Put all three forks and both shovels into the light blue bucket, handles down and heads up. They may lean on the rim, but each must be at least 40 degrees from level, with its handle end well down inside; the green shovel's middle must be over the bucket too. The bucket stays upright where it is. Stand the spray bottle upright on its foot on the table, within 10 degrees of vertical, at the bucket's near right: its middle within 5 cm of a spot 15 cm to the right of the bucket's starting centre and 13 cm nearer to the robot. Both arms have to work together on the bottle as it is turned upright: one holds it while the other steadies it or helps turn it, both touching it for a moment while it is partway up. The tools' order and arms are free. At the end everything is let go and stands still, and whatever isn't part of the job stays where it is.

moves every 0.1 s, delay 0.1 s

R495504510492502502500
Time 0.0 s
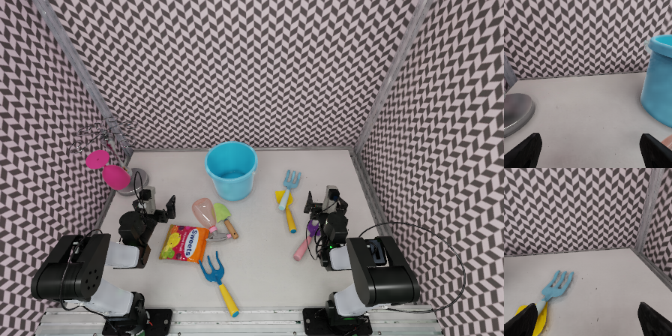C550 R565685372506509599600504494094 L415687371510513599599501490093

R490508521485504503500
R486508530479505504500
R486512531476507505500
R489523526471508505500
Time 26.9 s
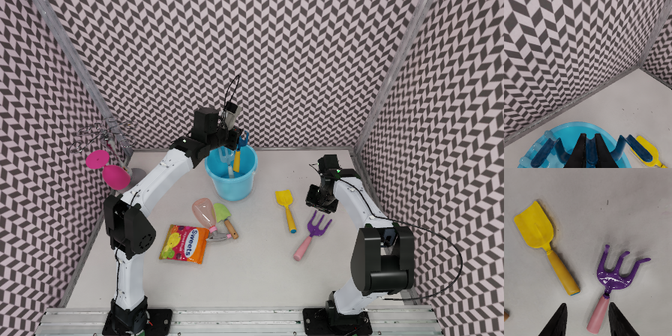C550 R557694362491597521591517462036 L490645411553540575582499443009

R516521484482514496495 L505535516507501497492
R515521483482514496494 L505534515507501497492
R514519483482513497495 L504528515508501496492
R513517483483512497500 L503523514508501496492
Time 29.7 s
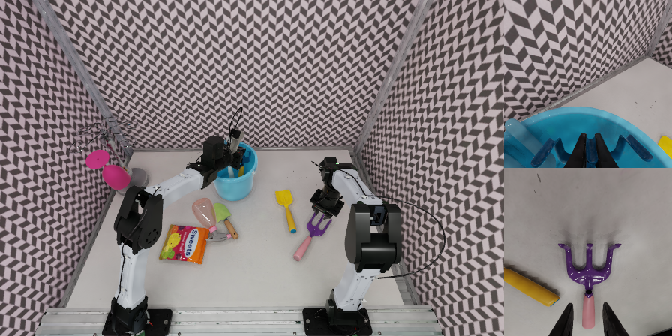C550 R564702357498600497580500440028 L491672416555534576581500442009

hold
hold
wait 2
R505510506497500503500 L500499500500500500520
R511520512493500506500 L500499500500500500520
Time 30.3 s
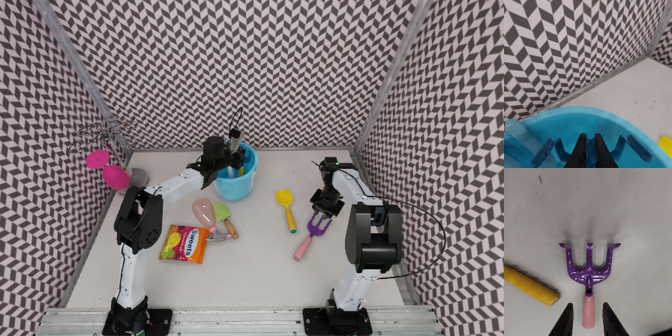C550 R564702357498600497580500440028 L491672416555534576581500442012

R513531515491500507500 L500499500500500500516
R513537516491499507500
R506538509494498505500
R502536508498498504500
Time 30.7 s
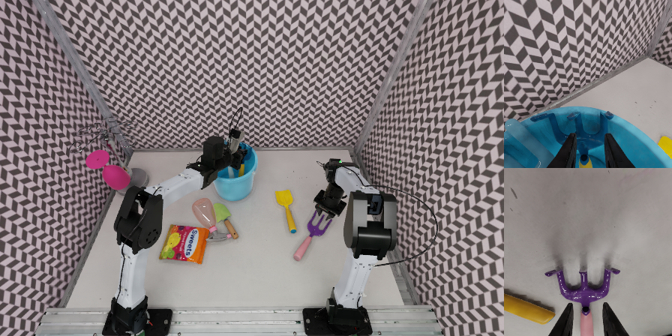C550 R569712360493599488579498438028 L491672416555534576581500442027

R500530508500498503500 L497487496
R500529504 L494475492
R500523502 L486467482
R500517501 L479457473
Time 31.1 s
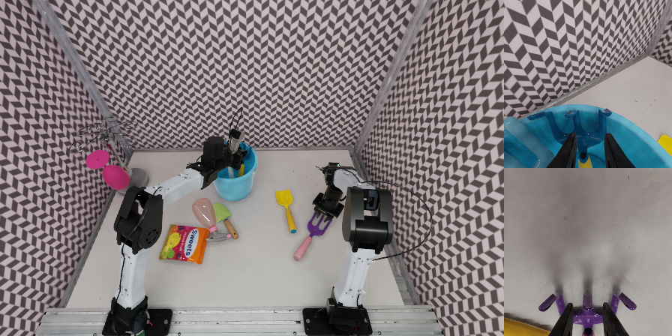C550 R569718362492599489579500439028 L491673415554536576581500442027

R501512500 L479456474
R501510499 L476462471502499499500
R500510498497499501500 L473476469500498500500
R500510497497499501493 L468490465497497502500
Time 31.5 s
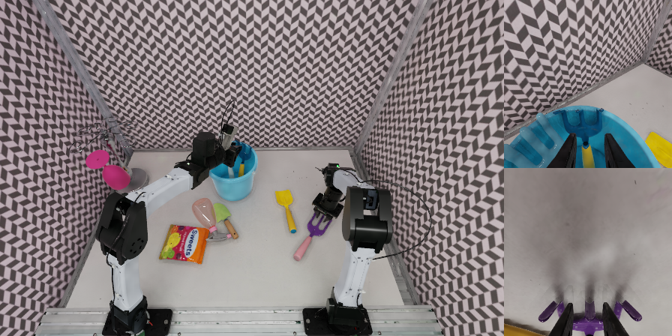C550 R569719362492599490579501439028 L485660407554533577582500442027

R500509498498499501493 L465490464497495502500
R500505499499499501486 L462488466498494501500
R500502499499500501487 L460489466498492501500
R500501499500500500490 L458492468498491501500
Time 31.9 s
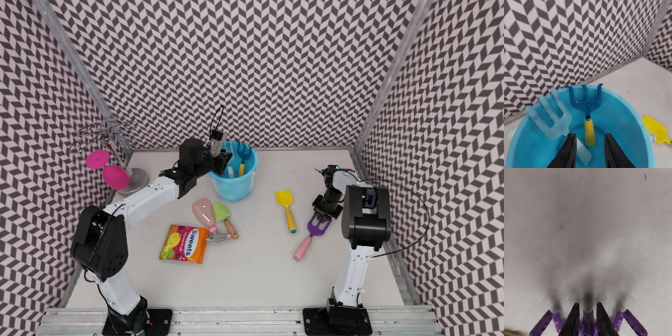C550 R569721362491599488580500440010 L475658396552535578583500445027

R500501500500500500493 L457497468497490501500
R500500500500500500494 L457500469496489501500
R500500500500500500495 L457501469496489502500
R500500500500500500495 L457502469496488502500
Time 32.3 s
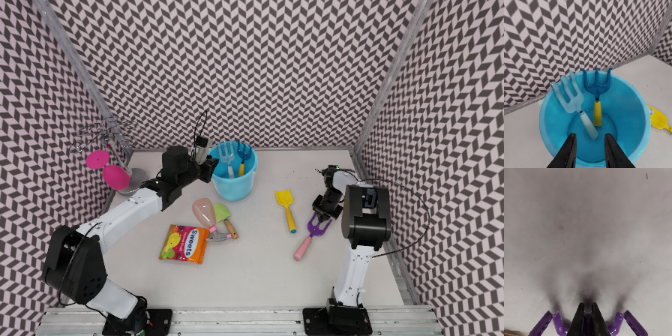C550 R569721362491599488580500440008 L464656387545537581588500452027

L456503468495488502500
R500490500 L456504468495488501500
R499479500501500499493 L456505468495488501500
R497465502504500497493 L459507469495489502500
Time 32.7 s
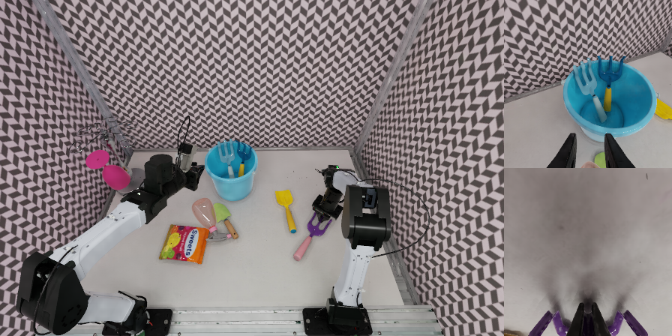C550 R569721361490599488580500440008 L452655378537539585592500460027

R496453504507500495493 L463509471494490502500
R496446506509500494493 L469509475495491502500
R495448507509500493493 L473511479495492501500
R495456504507501494493 L478511482495493501500
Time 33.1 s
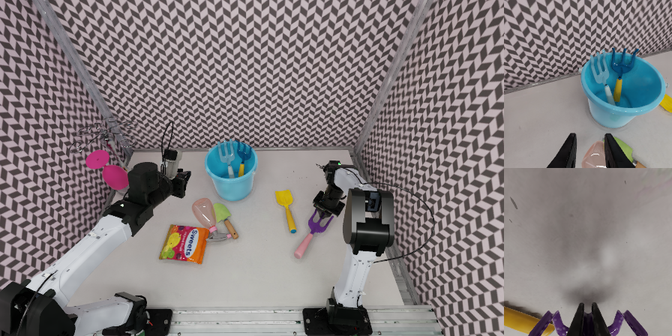C550 R568712362493599492580501440008 L444655372531540586594500466027

R495464501506501494493 L481510485495494501500
R497468500505502495493 L483509486496495501500
R497470502505502495493 L485509487496495501500
R498471503506501495493 L486509488496496501500
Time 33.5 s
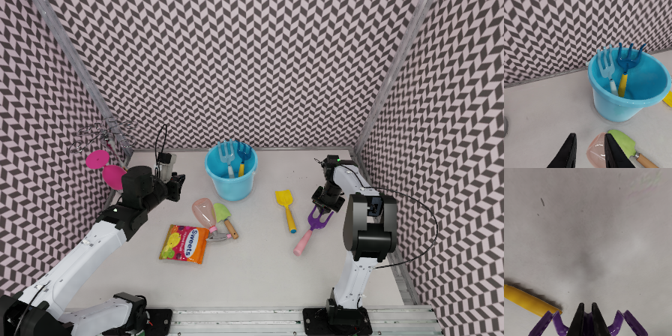C550 R567705363497600496580500440008 L440655369527542587595500470027

R498472504506501496493 L488508489497496501500
R498472503506501496493 L488508489497496501500
R498472504506501496493 L489508489497496501500
R497473504506501496493 L489507490497496501500
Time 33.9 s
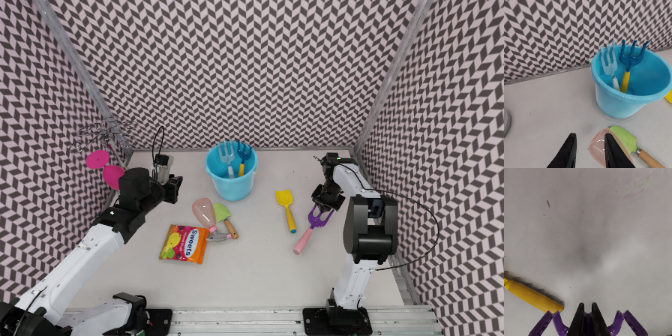C550 R567702363499600498580500440008 L438656368526543586596500471027

R497476503506501497493 L489507491497496500500
R498478503505501497493 L491508492497497500500
R499480503505501498493 L492508493498497500500
R499481503504501498493 L494508493498498500500
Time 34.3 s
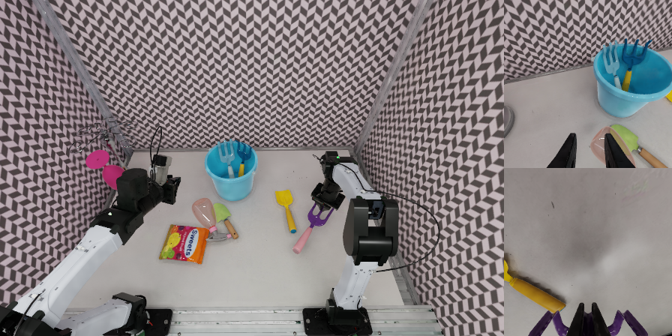C550 R566701363500600499580500440008 L437656367525543587596500472027

R499482503505501498493 L494507493498498500500
R499482503505501498493 L494504494
R499484503504501498493 L495503495
R499489502 L497503497
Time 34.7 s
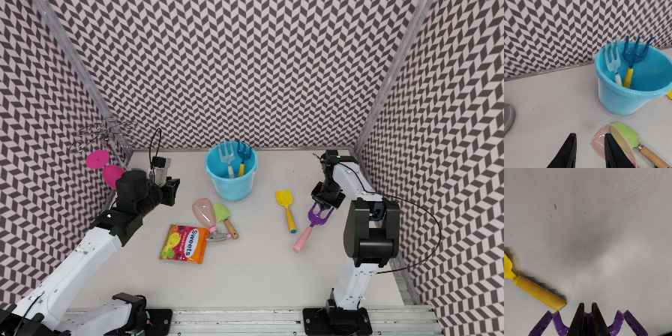C550 R566697364501600502580501440008 L436656366524544587596500473027

R500496501 L498504498
L499503499
R500502499
R500502500
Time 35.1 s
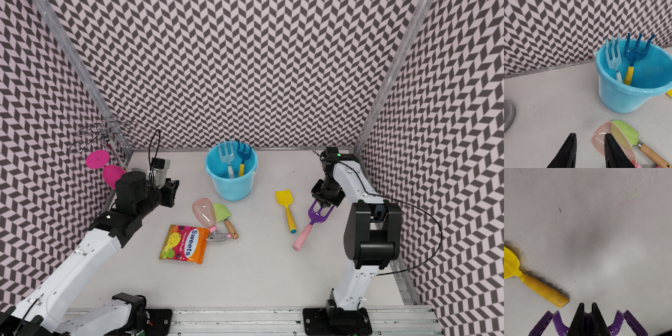C550 R566696364502600503579500439008 L436657365524545586596500474027

hold
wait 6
R489488503505493501493
R478475506511487501493
R468462509516481502493
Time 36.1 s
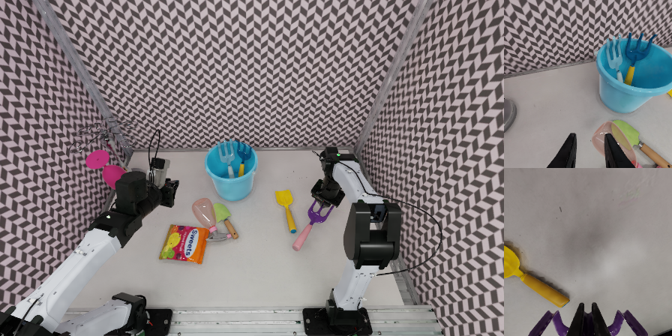C550 R565695364502600504581501441008 L436658365523545586597500474027

R465453511519478503493
R466453512519478504493
R466454515520478504493
R465454515520477504493
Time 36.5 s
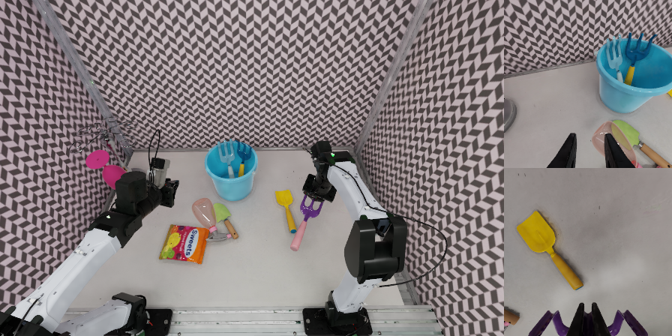C550 R555683365498598519591509459008 L435658365523545586597500474027

R463452516521477504493
R463450517522477504493
R462449518522477504493
R462449517522476505493
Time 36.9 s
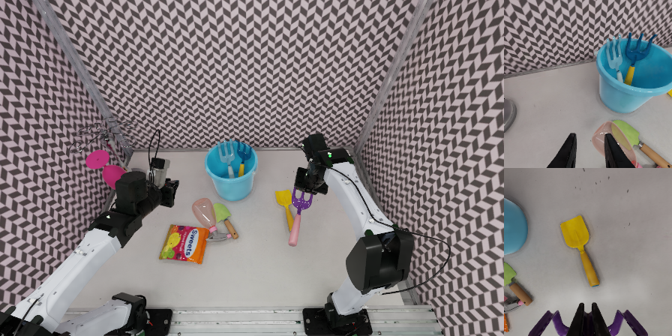C550 R544671367490594533597516482008 L435657365523545586597500474027

R461448518523476505493
R461447517523476505493
R460445517524476505493
R460443517524476505493
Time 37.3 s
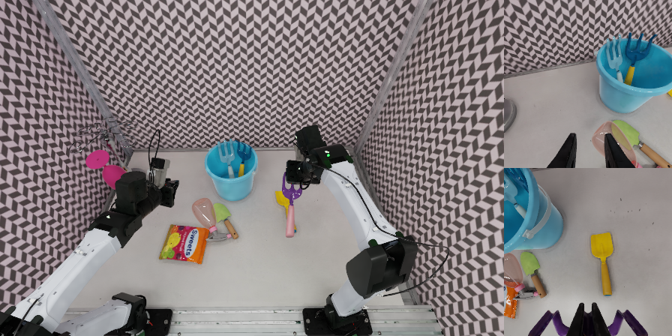C550 R531657371477586546597520510008 L435657365523545586597500474027

R460443516524476506493
R459443516524475506493
R458446517524475505493
R457448517523475505493
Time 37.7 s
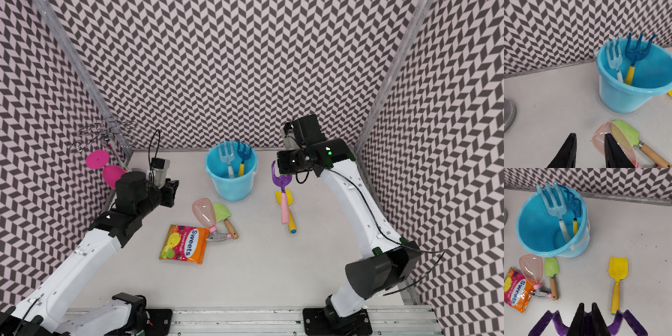C550 R521641373463574555592519535008 L435657365523545586597500474027

R456451518523475504493
R456452518522474504493
R456451517523474505493
R455450517523475506493
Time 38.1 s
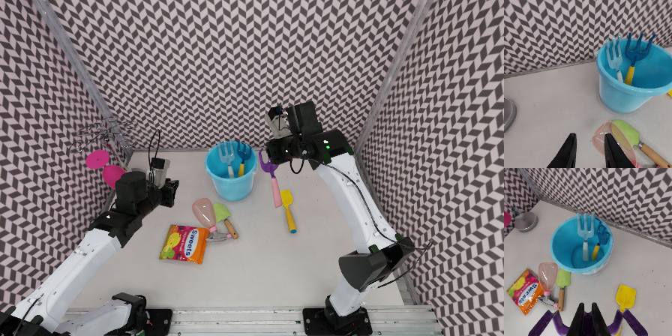C550 R510628377448563558581513558008 L435657365523545586597500474027

R455452517523476506493
R455457521522480508493
R457463525521483509493
R464472523518487509493
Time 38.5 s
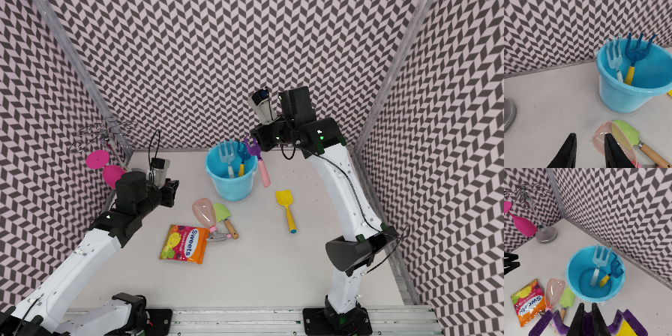C550 R499618381436552557569507572008 L435657365523545586597500474028

R464475528517491511493
R463477531518493513493
R462475534518494515493
R461481537517495515493
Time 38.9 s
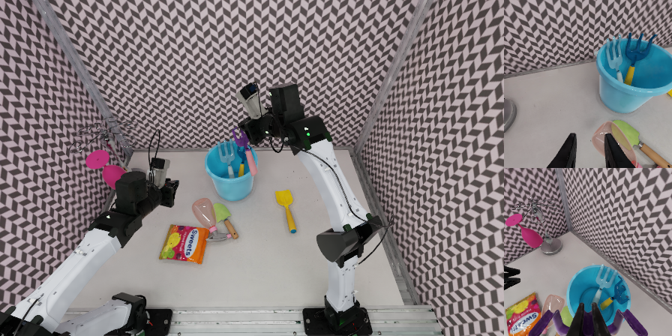C550 R489615389428539557563503577008 L435657365523545586597500474028

R462489539515497514493
R462493538514498513493
R465500534512498511493
R469505532511499509493
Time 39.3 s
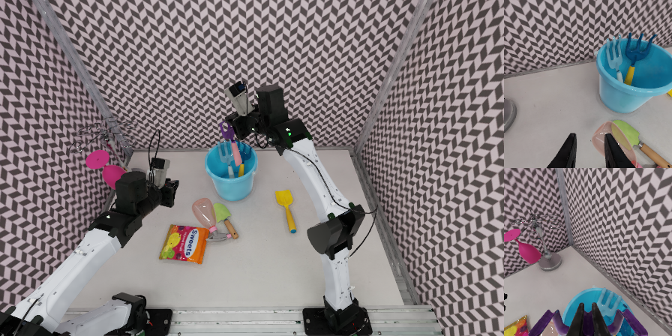C550 R479619398425531558562503579008 L435657365523545586597500474028

R473507530510499508493
R476514527507500505493
R478523524505500503493
R480527521504500501493
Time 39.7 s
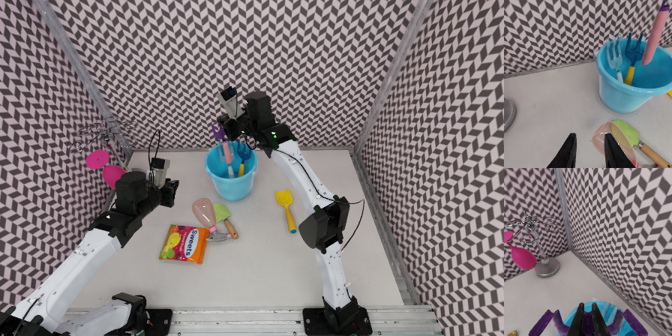C550 R471628405424529558561503579008 L435657365523545586597500474028

R482528518504500500493
R484532518503500500493
R485537517502500499493
R486541517503500499493
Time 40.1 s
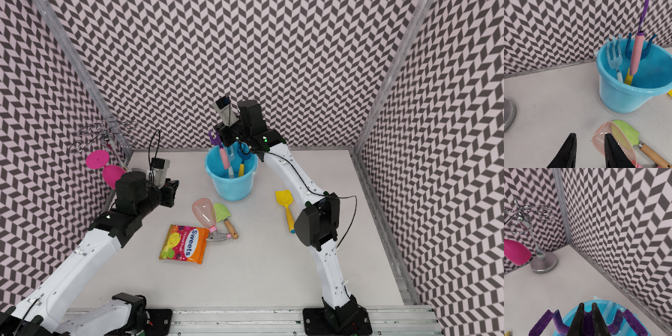C550 R467639408425533557562504579008 L435657365523545586597500474028

R487542515504499499493
R488540514505499500493
R489537513506499501493
R490532513507499502493
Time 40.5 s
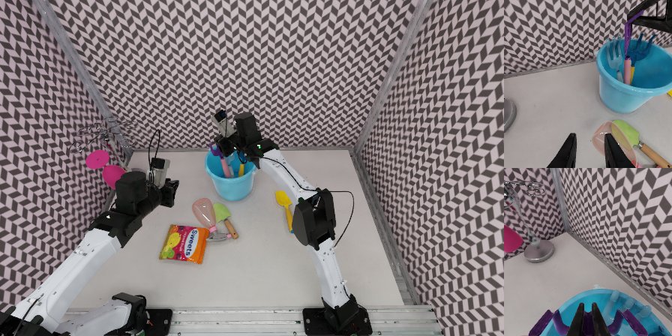C550 R466655410427539556562504578008 L435657365523545586597500474028

R490527512508499503493
R491521511509499503493
R492511510509499504493
R492507509508499504493
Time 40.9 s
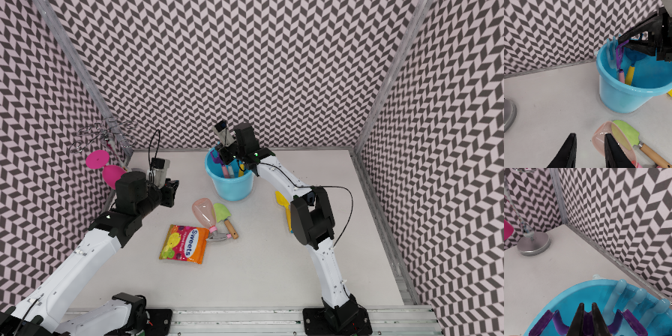C550 R465666411427540555562504578008 L435657365523545586597500474028

R493505509508499504493
R494508508507499503493
R495511508506499502493
R495512507506499502493
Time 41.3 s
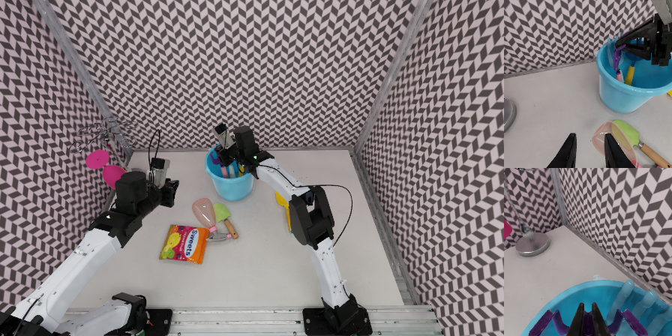C550 R464667411426538556562503579008 L435657365523545586597500474028

R495511507506499502493
R496511506506499502493
R496510506506499502493
R496506506506499502493
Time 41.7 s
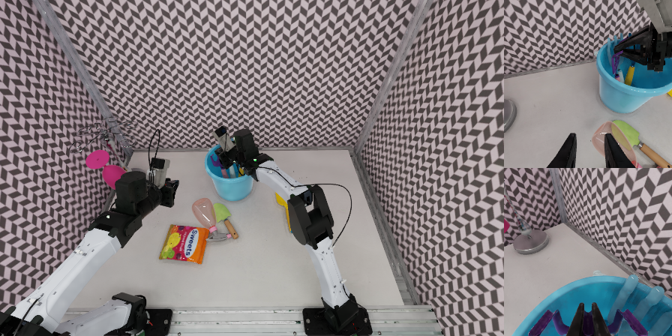C550 R464671411427538556562503579008 L436657365523545586597500474028

R495503507506499502493
R495500507506499502493
R496500506506499502493
R496499506506499503493
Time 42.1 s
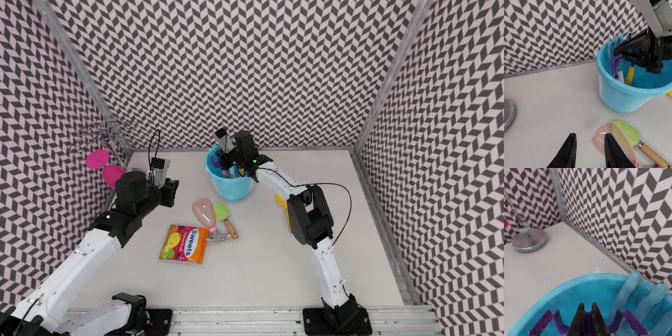C550 R464672411427538556562503579008 L436657365523545586597500474028

R496499506506499503493
R496500505505499502493
R497500503503499502493
R498498502
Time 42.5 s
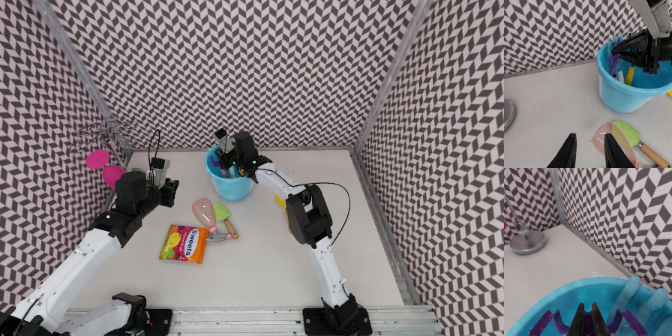C550 R463672413426535557562501579008 L436657365523545586597500474028

R499497500
hold
hold
hold
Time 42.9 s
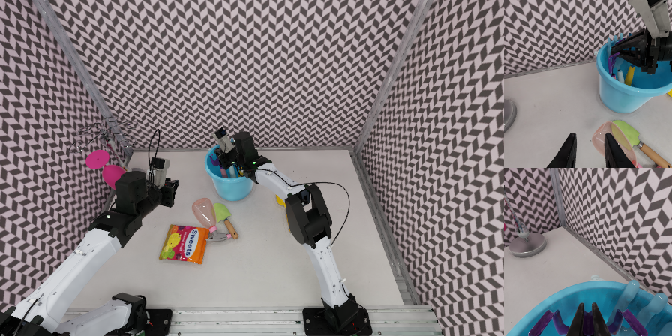C550 R463671413425533558561500579008 L436657365523545586597500474028

hold
hold
hold
R501500500499500499521
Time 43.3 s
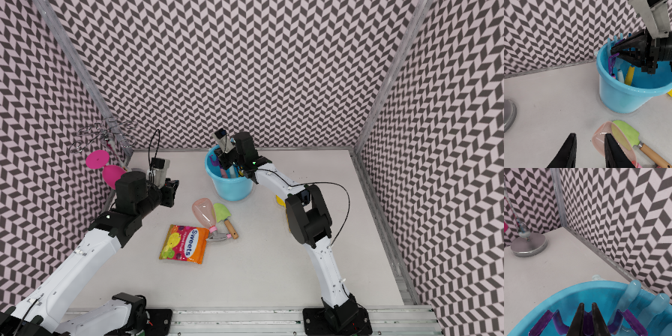C550 R462671413425533557561500579008 L436657365523545586597500474028

R501500500500500499521
R501500500500500499516
hold
hold
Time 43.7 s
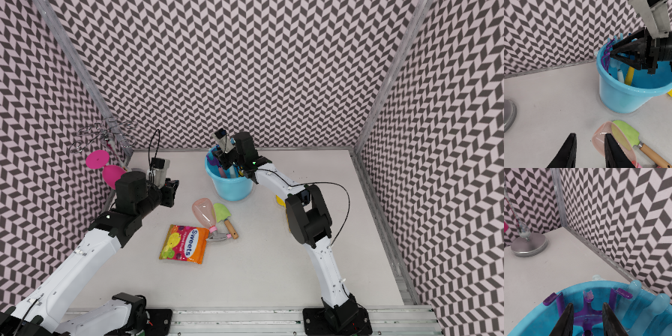C550 R462671413425533557561500579028 L436657365523545586597500474028

hold
R505488497
R509476494
R519466486
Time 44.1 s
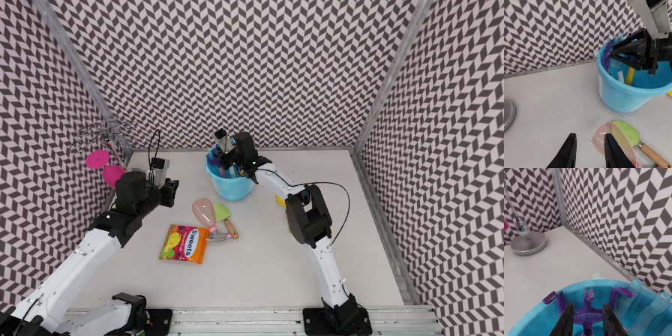C550 R463672413425535557561500580028 L436657365523545586597500474028

R527454479
R534448472502500501500
R538451473
R539465474500501499500
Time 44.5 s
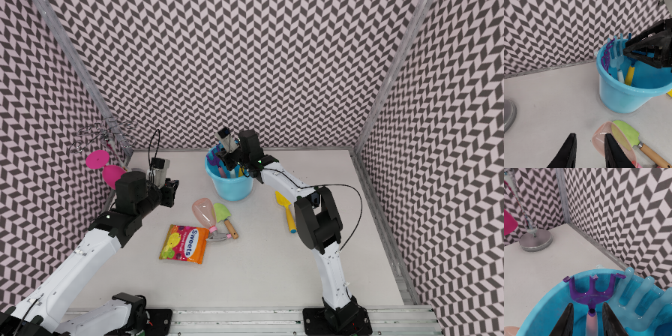C550 R469664406425536556560501580028 L436657365523545586597500474028

R539479473498500497500
R538488471495500495500
R539491469494500494500
R540493470493501492500
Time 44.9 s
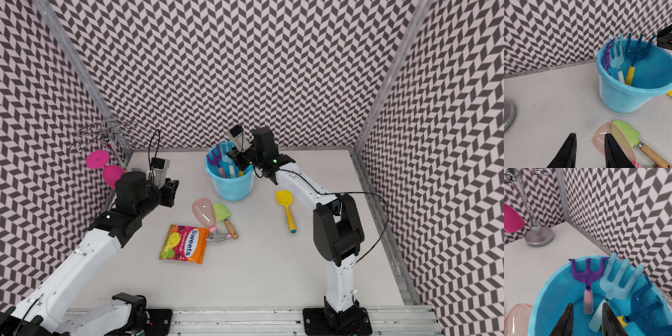C550 R482658398427541555561501579028 L436657365523545586597500474028

R541496470492502491500
R542505474488505490508
R542516476484507489508
R540526482481510488511
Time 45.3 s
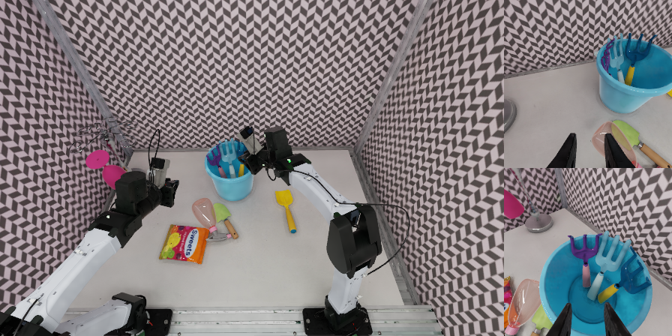C550 R492657392432550554563502578033 L436657365523545586597500474028

R539533487479513487507
R538533491479515487511
R538531494479517487508
R537532498479518487512
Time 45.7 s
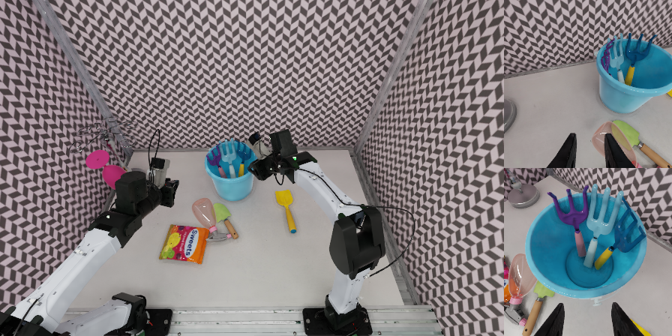C550 R503667388446569548572508569048 L436657365523545586597500474028

R538538498478519487508
R539540496477519486512
R539539495477519486508
R539536495477519487512
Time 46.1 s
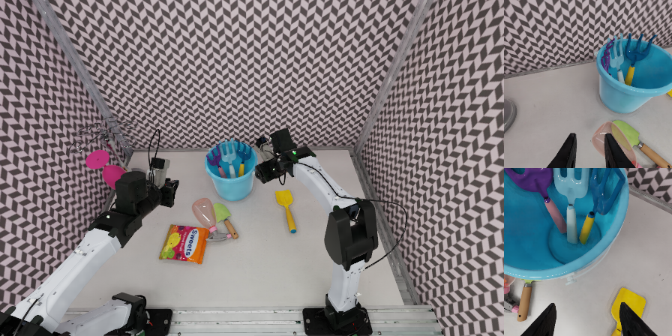C550 R512678389462584540583511555063 L436657365523545586597500474028

R539535494477519487508
R539535492477519486511
R539535491477519486508
R537533489478518486512
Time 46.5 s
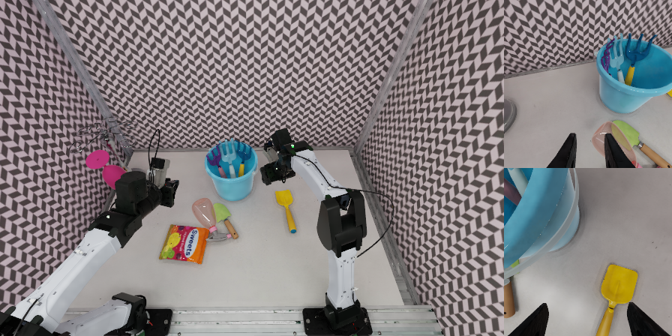C550 R521689390478594527591510539077 L436657365523545586597500474028

R534528489480516488508
R531523488482514489500
R523514489487510492500
R520511489489509492508
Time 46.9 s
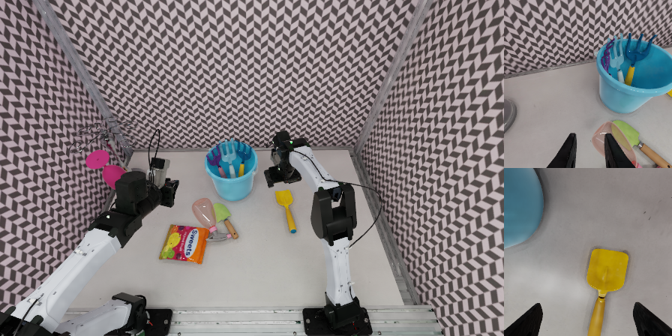C550 R527697389489598514596507527085 L436657365523545586597500474028

R518509490490508493508
R517510492490508493500
R518511492490507494500
R518510492491507494500
